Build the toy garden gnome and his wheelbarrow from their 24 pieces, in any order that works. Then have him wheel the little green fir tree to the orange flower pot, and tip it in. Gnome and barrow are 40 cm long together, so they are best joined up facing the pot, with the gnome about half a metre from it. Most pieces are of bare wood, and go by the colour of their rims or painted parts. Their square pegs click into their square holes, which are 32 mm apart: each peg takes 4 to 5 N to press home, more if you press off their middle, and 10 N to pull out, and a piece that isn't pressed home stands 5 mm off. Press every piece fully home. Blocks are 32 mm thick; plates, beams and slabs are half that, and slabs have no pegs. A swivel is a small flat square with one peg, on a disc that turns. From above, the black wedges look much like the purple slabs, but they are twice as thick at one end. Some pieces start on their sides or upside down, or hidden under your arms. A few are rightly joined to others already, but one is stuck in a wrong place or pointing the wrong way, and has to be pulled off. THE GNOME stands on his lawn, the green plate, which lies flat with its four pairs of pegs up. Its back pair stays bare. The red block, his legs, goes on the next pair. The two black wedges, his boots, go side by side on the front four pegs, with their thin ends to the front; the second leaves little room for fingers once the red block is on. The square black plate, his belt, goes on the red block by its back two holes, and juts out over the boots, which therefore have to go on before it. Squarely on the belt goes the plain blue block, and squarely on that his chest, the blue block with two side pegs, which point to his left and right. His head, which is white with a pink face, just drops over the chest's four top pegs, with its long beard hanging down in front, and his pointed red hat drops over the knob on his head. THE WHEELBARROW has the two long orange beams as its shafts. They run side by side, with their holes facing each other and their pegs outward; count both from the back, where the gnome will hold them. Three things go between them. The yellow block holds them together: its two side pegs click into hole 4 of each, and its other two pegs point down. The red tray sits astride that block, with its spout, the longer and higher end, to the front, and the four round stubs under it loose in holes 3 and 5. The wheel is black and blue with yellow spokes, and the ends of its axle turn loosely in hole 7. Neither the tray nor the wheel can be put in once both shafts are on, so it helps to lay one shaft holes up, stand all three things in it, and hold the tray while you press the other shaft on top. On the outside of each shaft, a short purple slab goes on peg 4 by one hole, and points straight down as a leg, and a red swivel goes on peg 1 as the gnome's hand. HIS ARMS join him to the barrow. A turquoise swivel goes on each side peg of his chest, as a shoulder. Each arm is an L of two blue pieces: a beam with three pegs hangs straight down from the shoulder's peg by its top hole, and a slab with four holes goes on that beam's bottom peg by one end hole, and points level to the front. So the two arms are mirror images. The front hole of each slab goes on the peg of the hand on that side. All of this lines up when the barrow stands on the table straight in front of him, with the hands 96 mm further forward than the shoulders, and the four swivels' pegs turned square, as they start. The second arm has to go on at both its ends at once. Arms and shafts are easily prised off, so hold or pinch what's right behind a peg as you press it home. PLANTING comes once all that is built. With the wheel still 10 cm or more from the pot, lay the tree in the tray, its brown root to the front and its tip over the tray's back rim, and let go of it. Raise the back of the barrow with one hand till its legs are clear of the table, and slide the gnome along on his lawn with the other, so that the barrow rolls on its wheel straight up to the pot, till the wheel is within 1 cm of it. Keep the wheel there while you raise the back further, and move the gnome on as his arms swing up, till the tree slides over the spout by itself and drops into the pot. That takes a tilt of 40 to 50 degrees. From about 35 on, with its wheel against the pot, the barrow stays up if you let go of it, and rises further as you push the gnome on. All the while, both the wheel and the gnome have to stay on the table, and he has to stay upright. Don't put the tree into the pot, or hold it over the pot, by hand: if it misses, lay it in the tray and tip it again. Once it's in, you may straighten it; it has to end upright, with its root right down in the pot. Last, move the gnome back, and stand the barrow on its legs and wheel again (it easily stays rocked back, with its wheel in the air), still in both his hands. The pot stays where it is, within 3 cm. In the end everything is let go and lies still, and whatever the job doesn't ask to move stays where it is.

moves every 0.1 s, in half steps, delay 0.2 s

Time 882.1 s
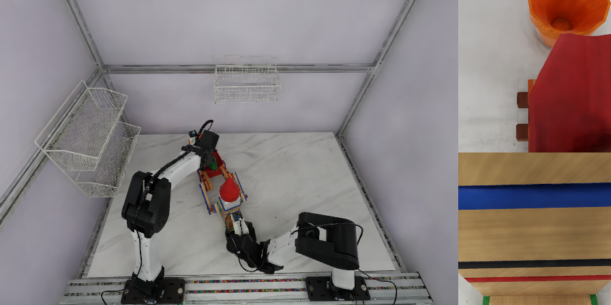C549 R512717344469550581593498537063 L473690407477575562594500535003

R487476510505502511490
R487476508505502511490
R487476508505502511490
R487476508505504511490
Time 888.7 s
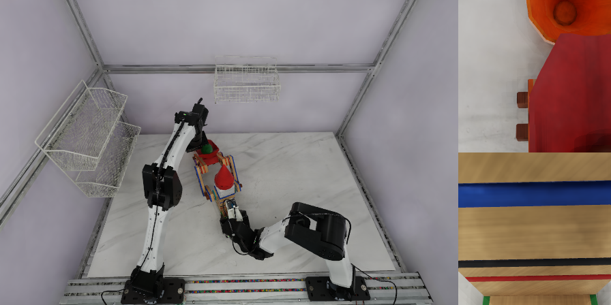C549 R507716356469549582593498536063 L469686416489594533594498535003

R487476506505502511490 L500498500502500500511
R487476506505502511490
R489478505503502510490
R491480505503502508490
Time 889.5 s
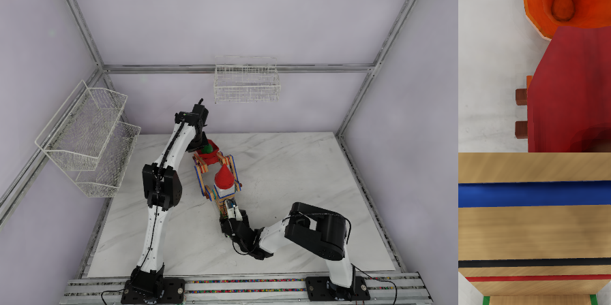C549 R506716356468548582593499536063 L469687416490594533594498533016

R492484503503500506490 L501482494
R493484505503500506490 L507468489
R492484503503500506490 L504436483508498503500
R492484503503500506490 L498404484517498506500
R492484503503500506490 L488386485528498511500
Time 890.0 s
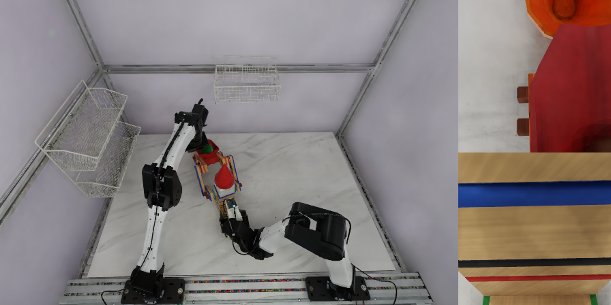C549 R506716356468548582593499536063 L469685415490594533594499533016

R492484503503500506490 L482370488538498515500
R492484503503500506490 L476366487544498516500
R494486503503500506490 L471372494547496518500
R494486503 L481412507538498513500
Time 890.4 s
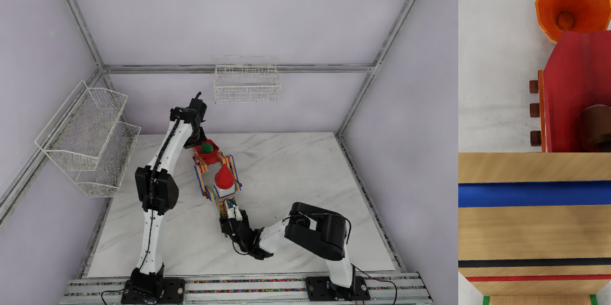C549 R506715356468548582593500536063 L467673411486590540594499533016

R494488503 L490448517525498509500
R496492501 L499478520515498506500
R496492501 L502490518509500505500
R496492501 L504492516509500505500
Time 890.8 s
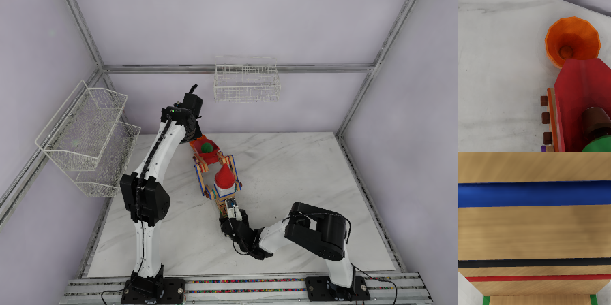C549 R506715356468547582593501536063 L464660410482583553594499534016

R496492501 L504492514508500503500
R496492501 L504494514506498503500
R496492501 L504494512506498503500
R496492501 L504492512506498503500
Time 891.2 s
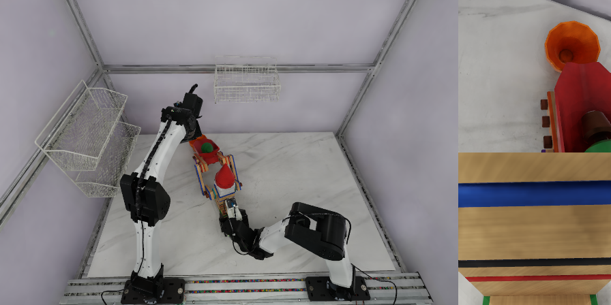C549 R506715356468546583593501536063 L464660410481582554594499534016

R498494500 L505492511506500503500
R498494500 L505492511506500503500
R498494500 L505492511506500503500
R498494500 L505492511506500503500
R498494500 L505492511506500503500
R498494500 L505492509506500501500
R498494500 L503494508
R498494500 L501496506
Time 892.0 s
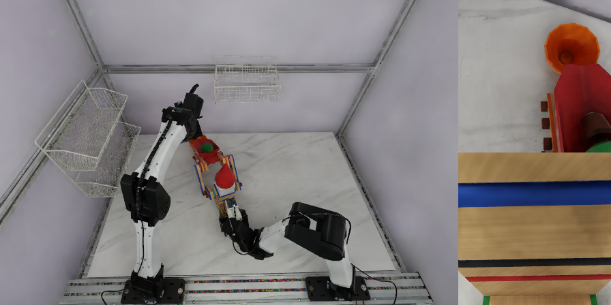C549 R506715356468546583593501536063 L464660411480581555594500534016

R498494500 L499498504
R498494500
R498494500
R499502496498498498490
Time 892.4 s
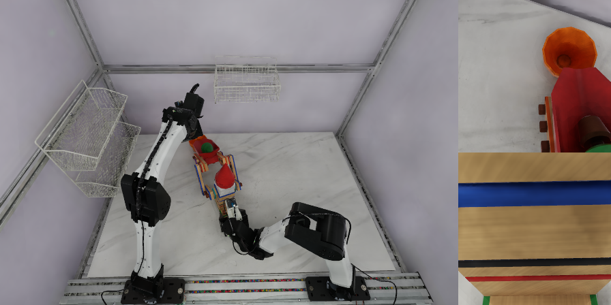C549 R505714356468546583593501536063 L464659411480580556594499534016

R501508494
R503514490495498495490
R504520487495496493490
R506524485493496491490
R508530483493494489490
R508532481493494489490
R508532481493494489490
R508532481493494489490
R508532483493496489490
R508532483493496489490
R510532487493496489490
R510530487493496489490
R510530487493496489490
R510530485493496489490
R510530487493496489490
R510530487493496489490
R510530487493496489490
R510530485493496489490
R510530485493496489490
R511528489493496489490
R509526489493496491490
R509526489493496491490
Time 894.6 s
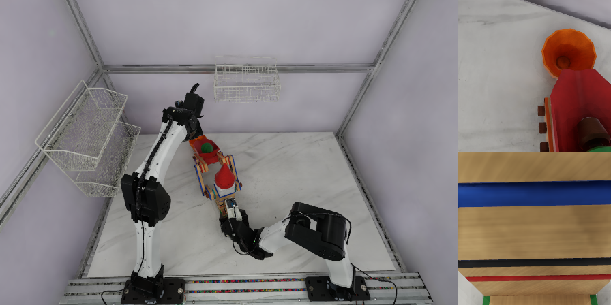C549 R506715356468547582593500536063 L464659412480580556594499534016

R507524489495496493490
R507524489495496493490
R507522489495496493490
R509522489495498493490 L510526501489500495500
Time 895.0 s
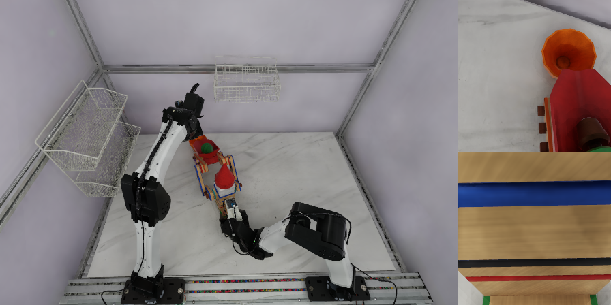C549 R506715356468548582593500536063 L464659412480580556594499534016

R507522489495498493490 L521550503481500490500
R509522491495498493490 L525574503472500487500
R509522491495498493490 L525590493466500486500
R509522491495498493490 L522580485466500486500
R507522491495498493490 L518562486472498487500
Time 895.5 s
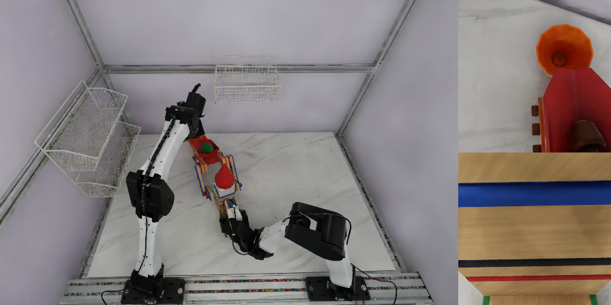C549 R506715356468548582593500536063 L466664414482583552594499534016

R507522491495498493490 L515546490478498489500
R507522491495498493490 L511542489481498492500
R507520491495498493490 L507542489483498494500
R507520491495498495490 L505540489483498494500
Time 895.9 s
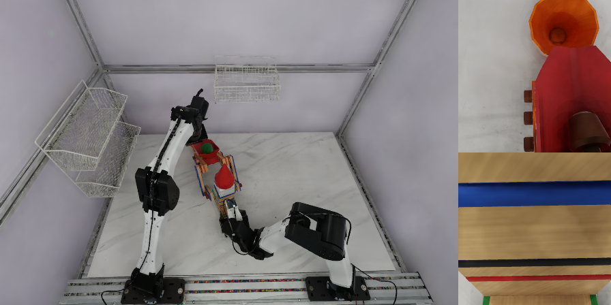C549 R506716356468548582593499536063 L469672414486589544594499534016

R507518491497498494490 L505536491485498494500
R507518493497498494490 L503534494485498494500
R505518493497498494490 L501536492485498494500
R507518493497498494490 L501532490485498496500
